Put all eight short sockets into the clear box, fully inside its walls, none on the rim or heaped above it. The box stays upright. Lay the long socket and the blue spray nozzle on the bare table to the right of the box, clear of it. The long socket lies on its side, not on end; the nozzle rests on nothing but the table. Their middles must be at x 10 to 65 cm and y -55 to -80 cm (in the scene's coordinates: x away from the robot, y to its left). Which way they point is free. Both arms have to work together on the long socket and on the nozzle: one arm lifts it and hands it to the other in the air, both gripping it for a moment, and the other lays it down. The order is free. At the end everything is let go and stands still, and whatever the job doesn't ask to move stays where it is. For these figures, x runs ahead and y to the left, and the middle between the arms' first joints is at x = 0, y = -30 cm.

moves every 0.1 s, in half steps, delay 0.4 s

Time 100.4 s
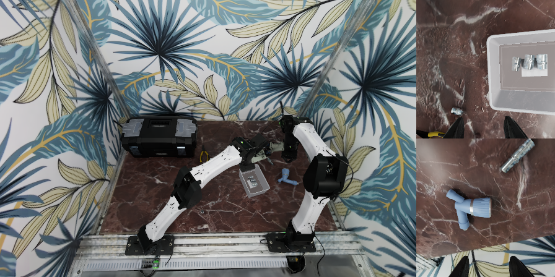C553 R603692361526596491531500595038 L545691353520594529522525406039

L404530498477500522500
L423526492479500518500
L422528495479500518500
L418534493479500518500
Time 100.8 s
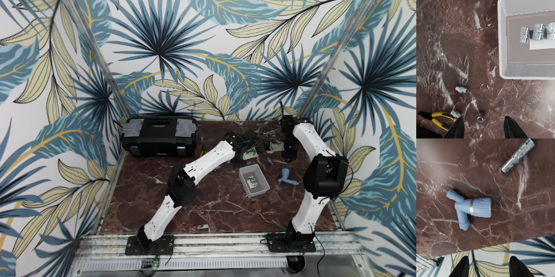C553 R603692361526596491531500595038 L534690355513596525522521405039

L407540493476498521500
L427534491479498518500
L428540496480498517500
L425550493479500518500
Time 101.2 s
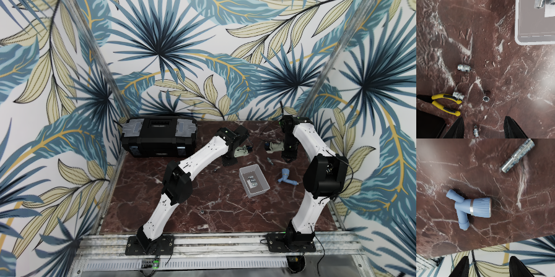C553 R603692361526596491531500595038 L521691357504598518522517404039

L413562493477500522500
L434550496482498516500
L432548500483498517500
L429554500483498517500
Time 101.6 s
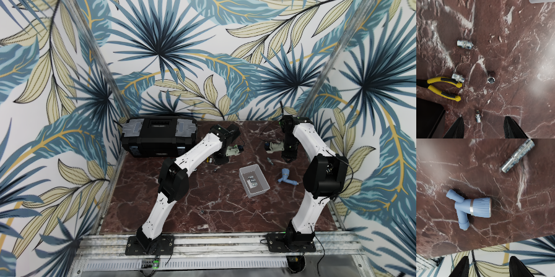C553 R603692361526596491531500595038 L512694358498599513523513404039

L422562498481498521500
L434558496481498518500
L439552499485498516500
L448554494483500517500
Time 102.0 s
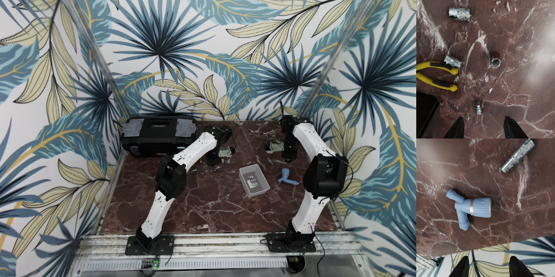C553 R603692361526596491531500595038 L501700359490599506524508403039

L450558490483500517500
L453556491482500516500
L454560489482498516500
L460558490483498514500
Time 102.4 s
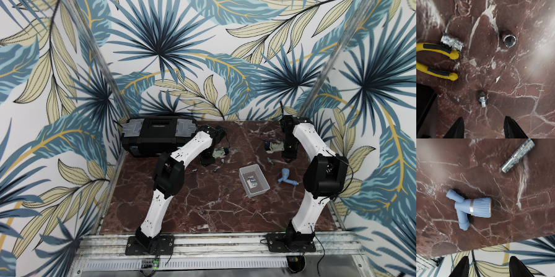C553 R603692361526596491531500595038 L494703360485599502525506403039

L463560487480498514500
L466560484480500514500
L466560484480500514500
L466558484480498514500
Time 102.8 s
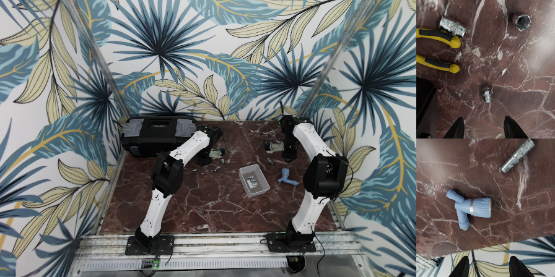C553 R603692361526596491531500595038 L488705361481598501525506403039

L469556485482498513500
L473554484481498511500
L476550481482500510500
L479548481482500510500
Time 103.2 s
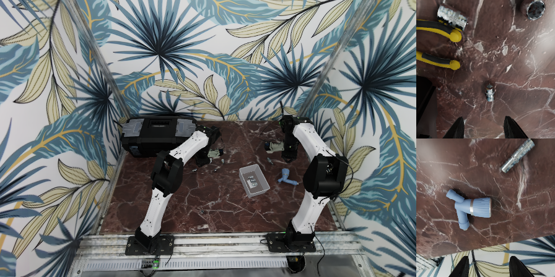C553 R603692361526596491531500595038 L487706362480598500525505403039

L480548480484500509500
L480546480484498509500
L483540483485498507500
L489524491491500505500
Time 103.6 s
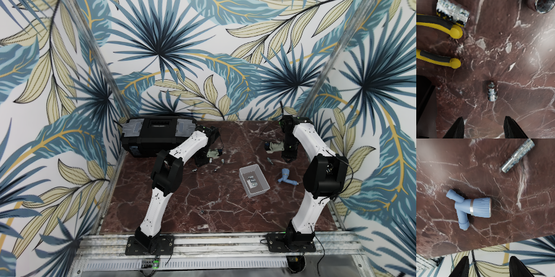C553 R603692361526596491531500595038 L485707362479598499525505403039

L495508494
L498498494
L499496496
L499496496
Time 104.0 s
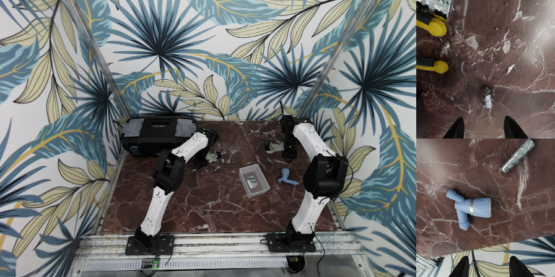C553 R603692361526596491531500595038 L483713361475597494526500403039

L500496497
L502494499
L502494499
L502494499
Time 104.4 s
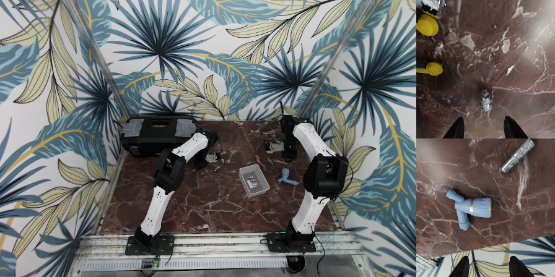C553 R603692361526596491531500595038 L483714360475596492525499403039

L500494500
L500494500
L500496500
L496510498500494500500
L490522498500490500500
L489530499502488499500
L492528506504486499500
L498524513507488496500
L502520514507492496500
L501524510506494498500
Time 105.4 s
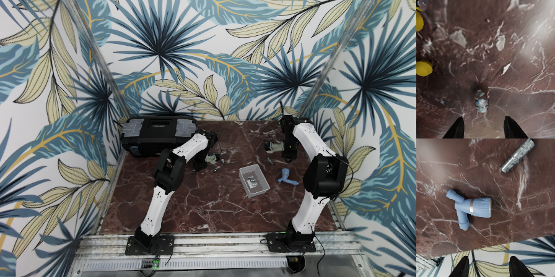C553 R603692361526596491531500595038 L481716358473596490526497403039

L501522510506494498500
L501524510505494496500
L499524511505494496500
L501518510505494496500
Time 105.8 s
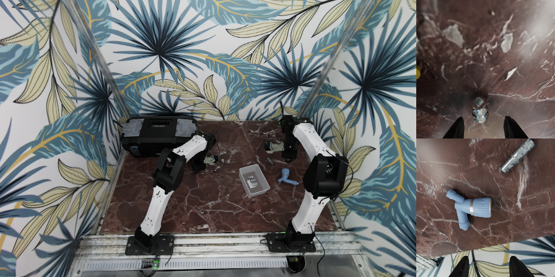C553 R603692361526596491531500595038 L480719358473596489529497404039

L501514510506496498500
L502510509506496498500
L503508510505496496500
L506506510505496496493
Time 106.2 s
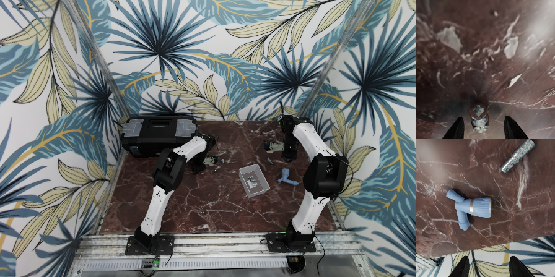C553 R603692361526596491531500595038 L479721358473596489529497404039

L505504512505496496493
L504502507503496497486
L502502506502496499486
L501502504502498499486
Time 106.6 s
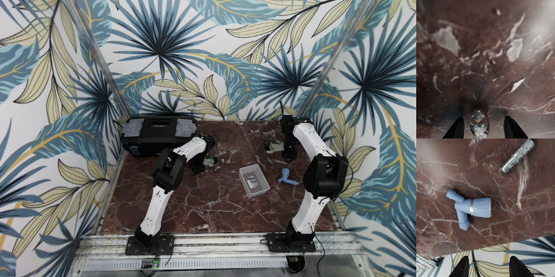C553 R603692361526596491531500595038 L479722358473596489529498404037

L503502503502498499487
L501502502500500500489
L501500502500500500490
L501502502500500500494
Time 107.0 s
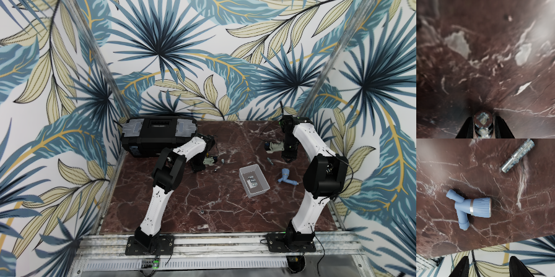C553 R603692361526596491531500595038 L479723359474596490531499405020

L501500502500500500494
L501502502500500500494
hold
hold
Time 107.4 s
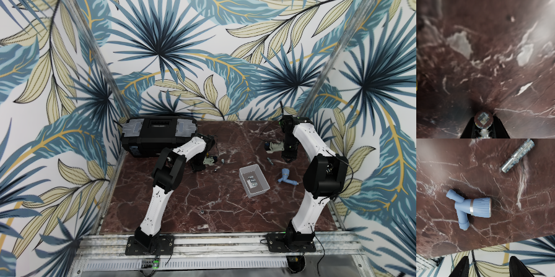C553 R603692361526596491531500595038 L479723359474596491531499405016

hold
hold
hold
hold
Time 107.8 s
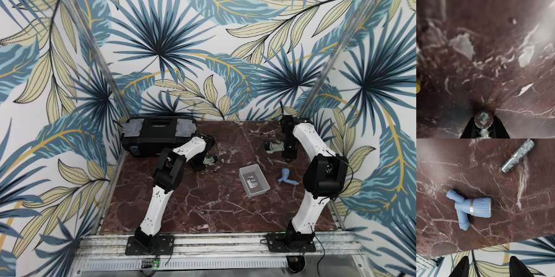C553 R603692361526596491531500595038 L480723359474596491531499405016

L512458495502500496490
L523414491502500490490
L551382480506498482490
L572364470508498475490
L594360457508498469490
L605366450508498467490
L596394450504498471490
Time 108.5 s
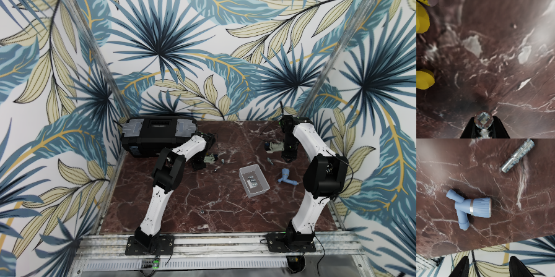C553 R603692361526596491531500595038 L481719360477597492532500405016

L585414451502496475490
L579428457503496476490
L552446466501496483490
L559458468501496483490
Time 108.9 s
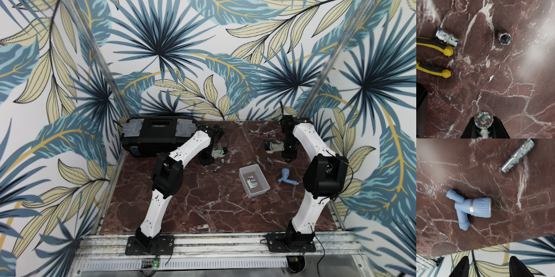C553 R603692361526596491531500595038 L496701358491600499532502405016

L568462469502496480490
L586466466502498477490
L570476472501500483490
L574488473501500483490
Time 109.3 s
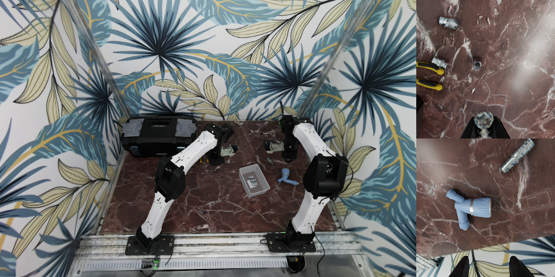C553 R603692361526596491531500595038 L507693353500600500533500406016

L577500476498498486490
L590506473499498483490
L576502478498498486490
L574506473500498484490
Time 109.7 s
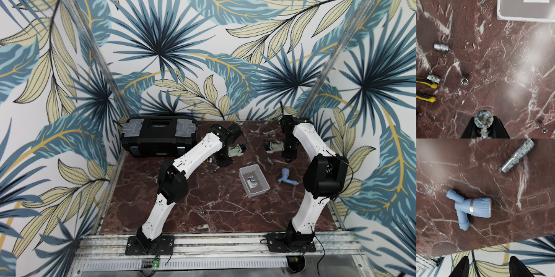C553 R603692361526596491531500595038 L518688349509600503533499406016

L580506479500496482490
L594510478502498480490
L582508482501500483490
L582516482501500483490
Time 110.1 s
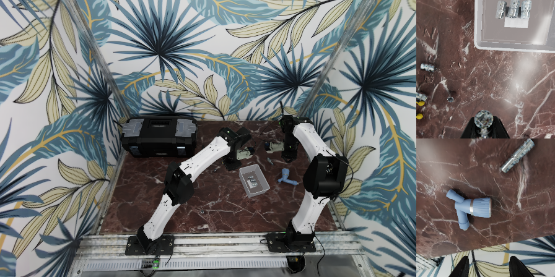C553 R603692361526596491531500595038 L528689346514599502534497406016

L582520482502498480490
L592526482503496479490
L578518484503498482490
L578530484503500482490
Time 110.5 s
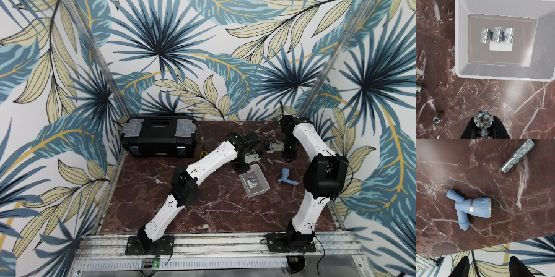C553 R603692361526596491531500595038 L539691343520598502535495406016

L581534487503498479490
L588540486503498476490
L571534487503500482490
L561544488501500483490
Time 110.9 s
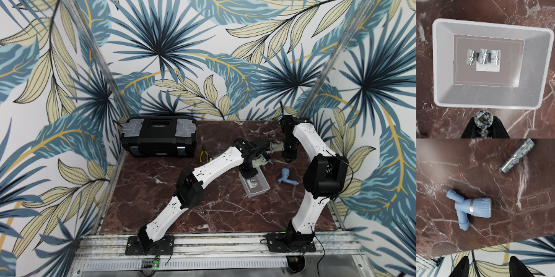C553 R603692361526596491531500595038 L550696339525597503536493407016

L549544493503500485490
L544544494504500483490
L544526494506500482490
L544514496504502480490
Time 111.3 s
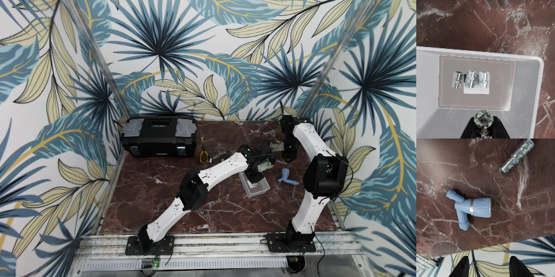C553 R603692361526596491531500595038 L558701338531595504536492407016

L540504498506502479490
L534502500506502482490
L527504498505502485490
L528484499505502485490
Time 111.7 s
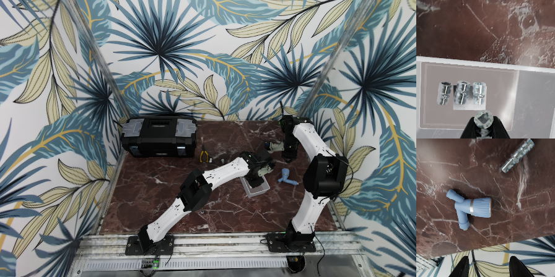C553 R603692361526596491531500595038 L560711337533594504537491408016

L527486498505502485490
L525488495505504485490
L522494495504504486490
L522486495504504486490
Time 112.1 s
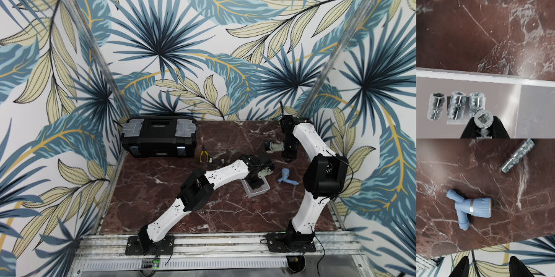C553 R603692361526596491531500595038 L562715337535593504538490408016

L520478499505502488490
L517476499507502489490
L516476497505502490514
L513476497505502490512
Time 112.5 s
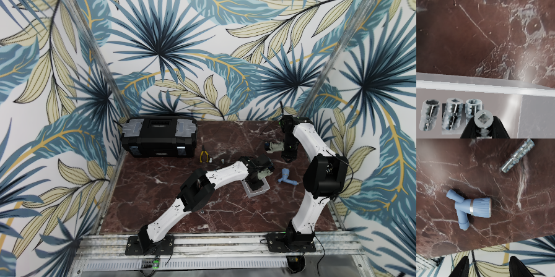C553 R603692361526596491531500595038 L563718336537593504537489408016

L513476497505502490510
L510476497505502493500
L510478497503502495500
L509480498503502495500
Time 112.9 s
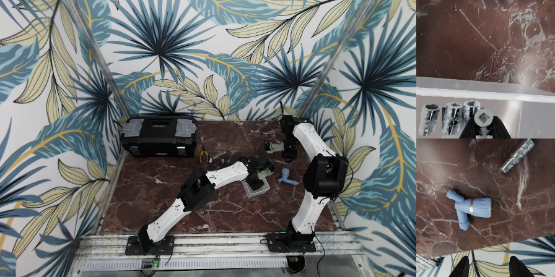C553 R603692361526596491531500595038 L564718337539592505537489408027

L507482502
L503486503
L501496502
hold
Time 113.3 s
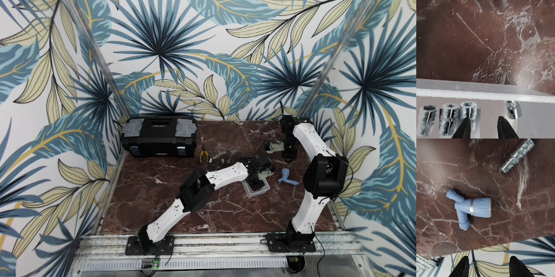C553 R603692361526596491531500595038 L565717336540591505536489407027

L497504500
L498504501
L497504500
L499504498
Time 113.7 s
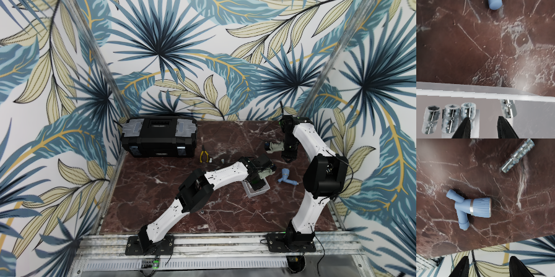C553 R603692361526596491531500595038 L565715336542590506536490407027

L499504498
L498504501
L498504501
L500504500
L500504500
L490458506500502503500
L482410513501504504500
L459380532504510507500
L434376549503512510500
L406420553501512517514
L397460548498512523514
L402492536495514525508
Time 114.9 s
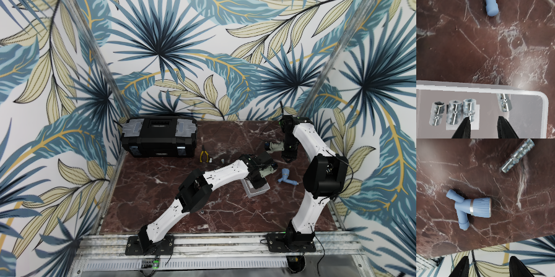C553 R603692361526596491531500595038 L566703338544589507534491406027

L430500520493514519500
L439512523496514517500
L432536529493514519500
L423544539493514519500
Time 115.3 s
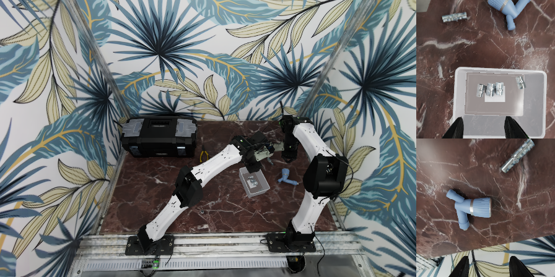C553 R603692361526596491531500595038 L553688350541591510532496405041

L436538536495512515500
L439544539496512514500
L442554536496514514500
L440564538496516514500
